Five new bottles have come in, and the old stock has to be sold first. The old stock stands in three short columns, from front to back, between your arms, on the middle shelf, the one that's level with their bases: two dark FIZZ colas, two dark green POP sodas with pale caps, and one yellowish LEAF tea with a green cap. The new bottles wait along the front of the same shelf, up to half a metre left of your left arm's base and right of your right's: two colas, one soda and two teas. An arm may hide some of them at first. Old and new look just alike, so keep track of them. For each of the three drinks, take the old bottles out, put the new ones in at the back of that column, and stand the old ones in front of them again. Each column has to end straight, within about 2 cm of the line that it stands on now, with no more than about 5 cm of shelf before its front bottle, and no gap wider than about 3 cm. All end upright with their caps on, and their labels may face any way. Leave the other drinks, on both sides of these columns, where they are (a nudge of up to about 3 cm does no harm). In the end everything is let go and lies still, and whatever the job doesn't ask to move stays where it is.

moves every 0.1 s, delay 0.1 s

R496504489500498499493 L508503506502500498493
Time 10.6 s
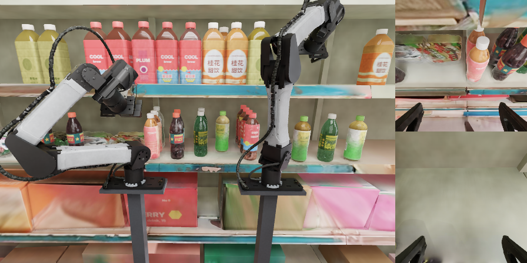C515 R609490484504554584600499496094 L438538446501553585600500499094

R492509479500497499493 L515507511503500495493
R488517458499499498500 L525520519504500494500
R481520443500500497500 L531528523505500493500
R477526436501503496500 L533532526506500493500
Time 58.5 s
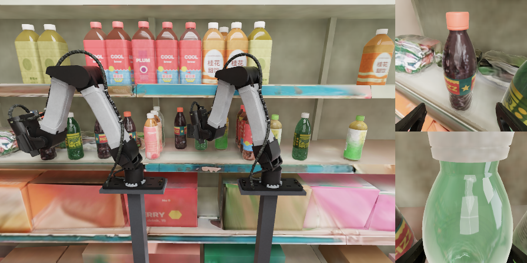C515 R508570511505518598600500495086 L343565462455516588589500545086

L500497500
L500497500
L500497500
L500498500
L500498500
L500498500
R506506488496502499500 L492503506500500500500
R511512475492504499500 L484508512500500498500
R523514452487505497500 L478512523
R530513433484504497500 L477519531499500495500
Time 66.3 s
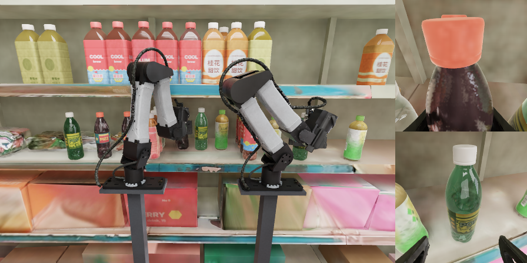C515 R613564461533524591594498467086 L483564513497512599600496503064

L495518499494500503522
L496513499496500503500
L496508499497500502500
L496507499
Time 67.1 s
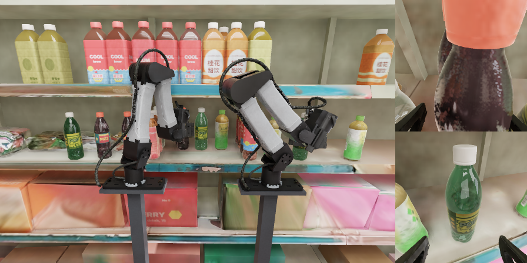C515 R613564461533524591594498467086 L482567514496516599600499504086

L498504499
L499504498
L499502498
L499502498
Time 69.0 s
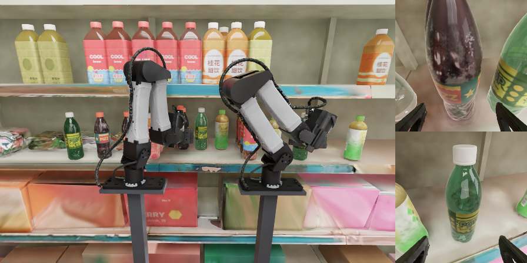C515 R613564461533524591594498467086 L484572503513522597599502486086

L508484533505505497500
L505483527506502497500
L504489515504501498460
L503492509503500499460
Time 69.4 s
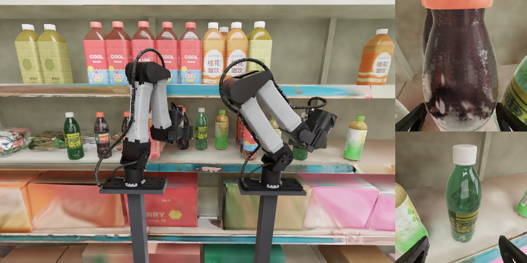C515 R613564461533524591594498467086 L484571511515520597599500484068

L504491507503501499460
L503491507503500499460
L503486508505500498460
L503482509506499498460
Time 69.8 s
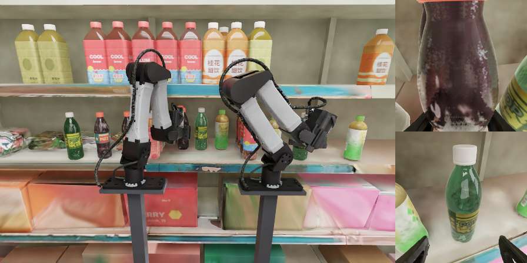C515 R613564461533524591594498467086 L485571511516520597599500483061

L501459511512498494490
L500436513518496491490
L497433503520494490490
L494429492522491488490
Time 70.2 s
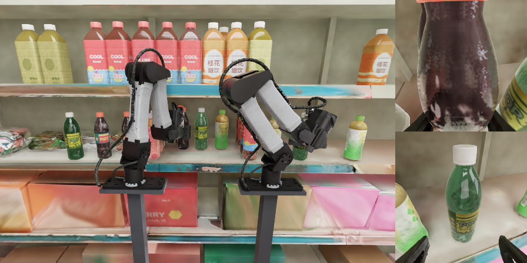C515 R613564461533524591594498467086 L485570511516522596599501484061

L493430489523491487490
L493436488522491487490
L491449500519491488490
L490458509517491488490
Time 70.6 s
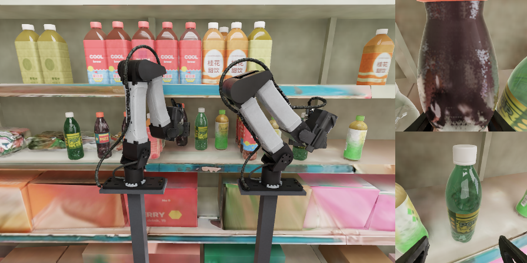C515 R613564461533524591594498467086 L483565508510517598599501490061

L491460517517492488490
L495460522516494489490
L497454521519494488490
L500446518522496487490
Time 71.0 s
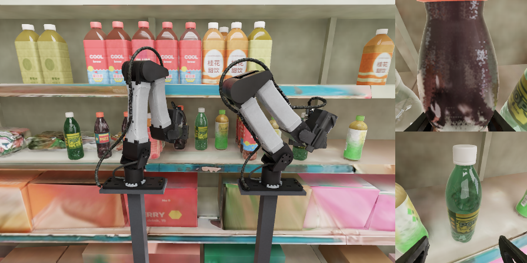C515 R613564461533524591594498467086 L480569510505521598600503494061

L502457513518497489490
L501468510514498491490
L501479507509498494527
L500493504504498497527
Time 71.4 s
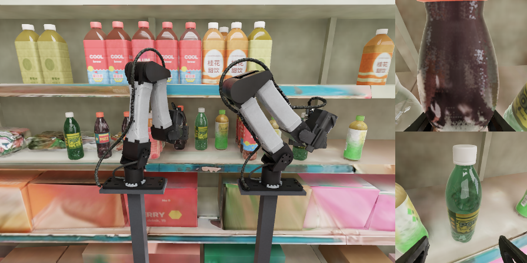C515 R613564461533524591594498467086 L481570511505520598600502494063

L500493504503498497523
L499496503502498498500
L499494503502498498500
L499493503503498498500
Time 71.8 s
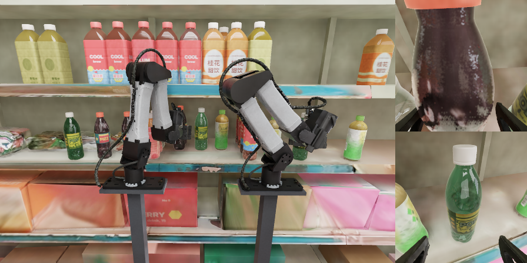C515 R613564461533524591594498467086 L481570511505519598600502494086

L499493503503498498500
L499493503503498498500
L500493503503499497500
L500494503502499498500
L500496501
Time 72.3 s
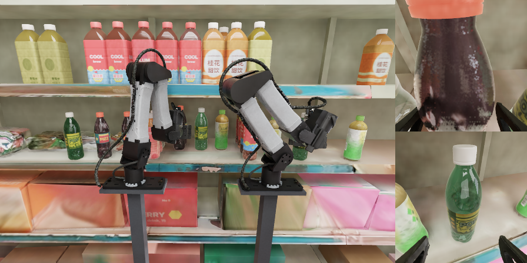C515 R613564461533524591594498467086 L481569511504517598600501496086

hold
hold
hold
hold
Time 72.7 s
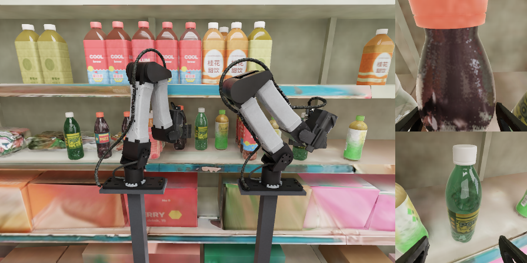C515 R613564461533524591594498467086 L480569512504517598600500496086

R510495505502502497500 L494507487495495500500
R519489511504504494500 L487515475490490501500
R522489518505504494500 L486520454485487502500
R521490523507504494500 L488524438482487504500
R518489525508505493500 L487524431480489505500
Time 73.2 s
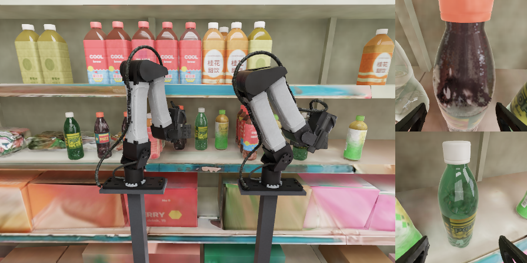C515 R617566465533524591594501466086 L480568502497524597600498503086

R517486525509506492500 L482525430480490507500
R514489527508506493500 L474526434479491508500
R514491529508505494500 L468528436479493510500
R508496527505502496500 L461529441478495512500
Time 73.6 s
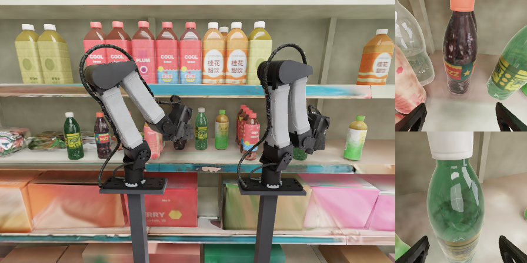C515 R618570474534522591593502465086 L481567483497535594600493506086

R506497524503500497500 L458528445478498512500
R506490516504500495460 L452525452477501515500
R506489510504500496460 L450521457477504516500
R506490505503501497460 L448515466478506514500
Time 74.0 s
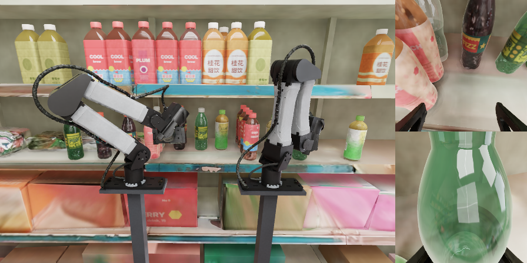C515 R619572478534521592594502465063 L470569470497547588600496505086

R504491505503500497460 L446509472480506512500
R504489506503500496460 L448503479485504511500
R504487506503500496460 L458500483489505509500
R508472507505500492490 L469498491493506508500
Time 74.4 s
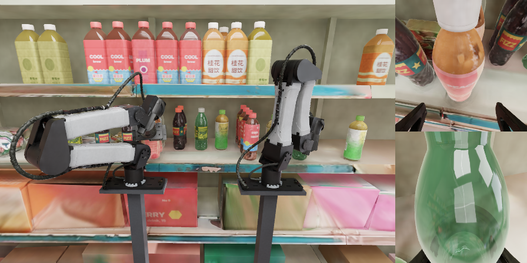C515 R619572479534521592594502465063 L449565467486552584598498517086

R511458507507501489490 L477494498498506507500
R508460500504505491490 L482490506503509507500
R505462494502509492490 L482484513508509508500
R498466487498511494490 L471479518513509511500
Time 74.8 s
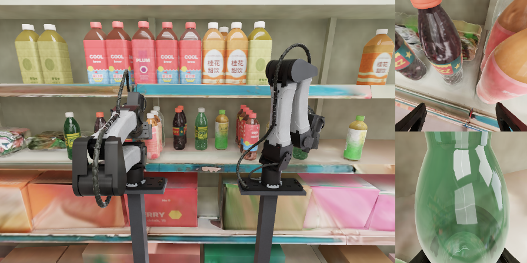C515 R620569477538524589592502460063 L435563466474551582596504529086

R491475479493513497490 L464478522515509514500
R484485472490515501490 L450483517515508516500
R482493467488517503490 L443482513516508518500
R479500463488520504490 L438480505516507517500
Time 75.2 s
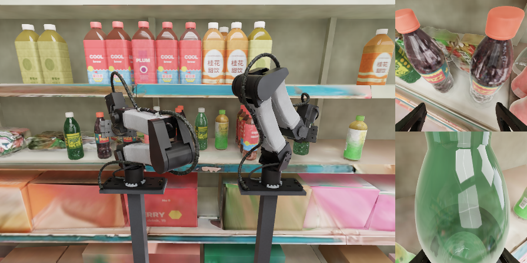C515 R614562470549530582586498449063 L414561467460541582591508540086

R478502459488522505490 L436478499516506518500
R474496460491522504490 L440477497516506516500
R473487461495522504490 L442478496516504514500
R474476469501518503490 L449476500514504513500
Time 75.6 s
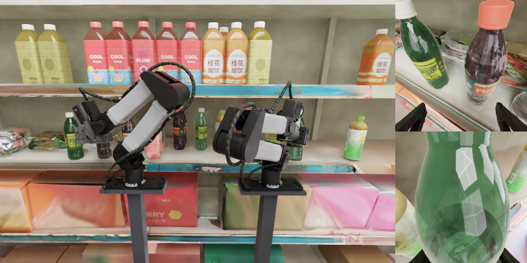C515 R601567461556545570580495440063 L391566463455534582588502548086

R479464476507516502490 L451473504513503513500
R484464481510515503490 L461477507510503511500
R486467484512514504490 L470491506506502506500
R486469486513512505490 L485494504504503504500
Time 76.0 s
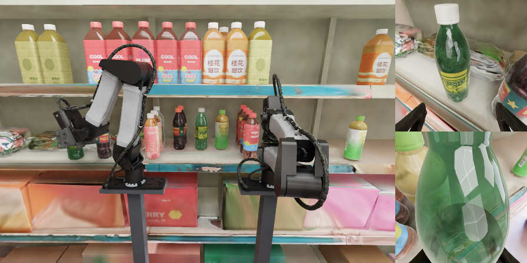C515 R586567457550553569583495444063 L376564463452525584587501549086

R486472488513510506490 L494494503503503503500
R484471490514505506490 L500492502503503503500
R483469492515501506490 L502494503502503502500
R476466498517496507490 L502496503502503501500
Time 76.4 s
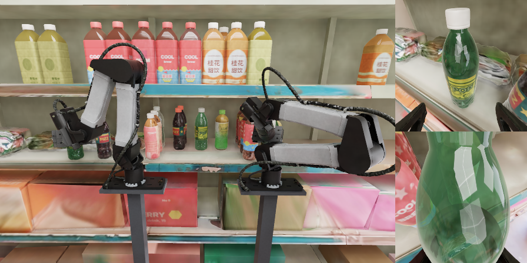C515 R572567454537559572590497456063 L374563464451523584587503550086

R470465503518492507490 L503498503501503500500
R455465511522489506490 L503498502501503500500
R440465518524486506490 L502499501
R432464527528488504490
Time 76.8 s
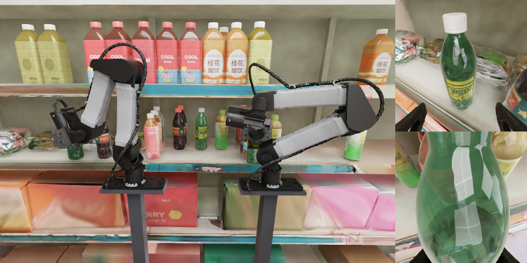C515 R556566454520558579597500475063 L375563464453522585588503548086

R427461535531490506490
R431457541532493505490
R437455543532496505490
R447456544530499506490
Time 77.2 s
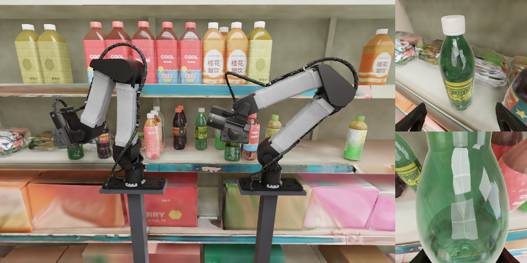C515 R534565462507547588599505490063 L375562464453521586588503547086

R453456543528500507490
R455454543527499509490
R456452543527499510490
R459452543526499512490
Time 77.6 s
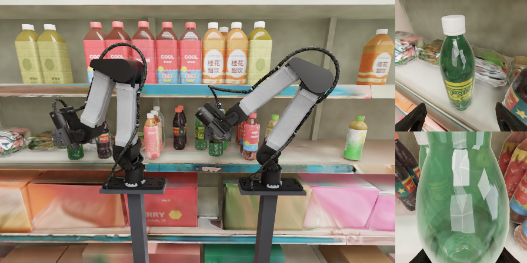C515 R520563474501533594600503498063 L375562464453521586588502547086

R459454543525497513490
R464460540522496514490
R468463537521496514490
R473464532518497514490
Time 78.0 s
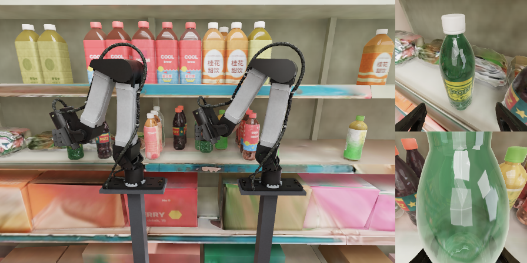C515 R511566486496524597600499504063 L375563464454522586588502547086

R475464530517497515490
R480461527515498516490
R485460524513498516490
R491459522513499516490
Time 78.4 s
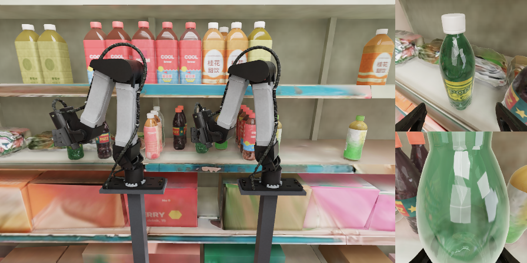C515 R507569492492520598600497508063 L375563464454522586588502547086

R494460521512500516490
R495464517512502515490
R496465514512503515490
R496473510510503512490
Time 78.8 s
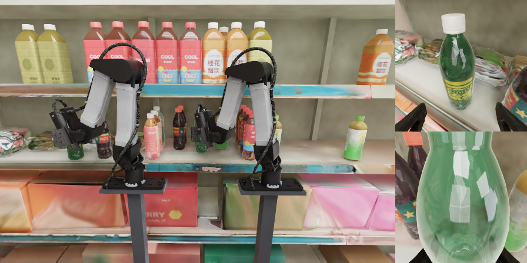C515 R508570495491520598600498509063 L375563464454522586588502547086

R497479509508503509490
R498488507505502505525
R500495505502501502525
R499493505502501502521
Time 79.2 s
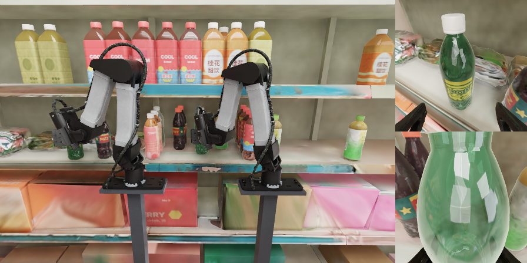C515 R507570496491519598600499509086 L375563464454522586588502547086

R501498504
R501498503
R500498503
R500498503
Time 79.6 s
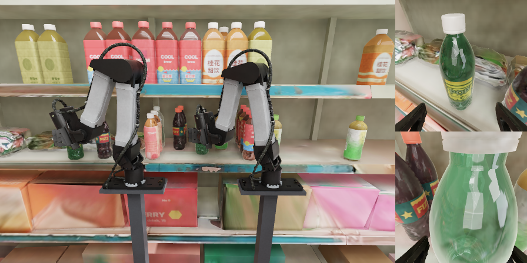C515 R507570496491519598600499509086 L375563464454522586588502547086

R500498503
R500498503
R500499502
hold
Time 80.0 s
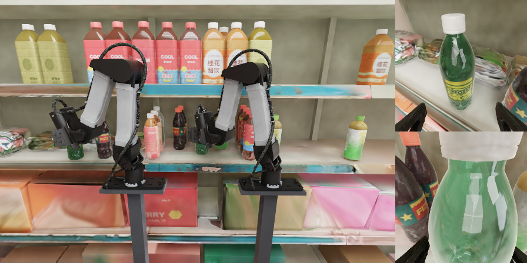C515 R507570496492518598600500508086 L375563464454522586588502547086

hold
hold
R510508488496504498500 L490498505503498503500
R520516476491508497500 L480496509505496505500
R534517459487510496500 L473500520506496504500
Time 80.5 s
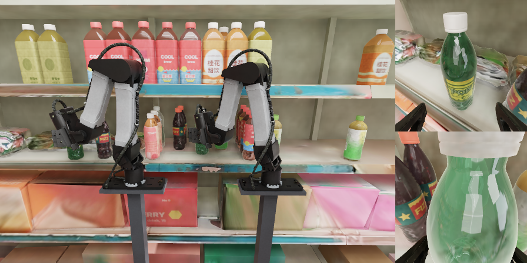C515 R509572495495522597600497506086 L372565464452522585587501549086

R543514445486510496500 L472499529507496504500
R556512444484510495500 L475497535506498504500
R566515448483511493500 L479498534505499503500
R575518453481511491500 L486496528504500503500
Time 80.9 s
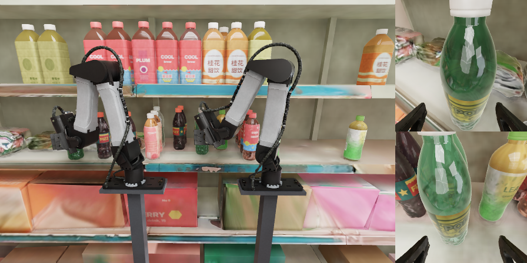C515 R519570479498533594600500502086 L365569475452520585587500549086

R578520454480511490500 L492497522503502502500
R580520457479510488500 L498498513502501501460
R580520458478508486500 L500497507502501501460
R578519463478505485500 L500497503501500501460
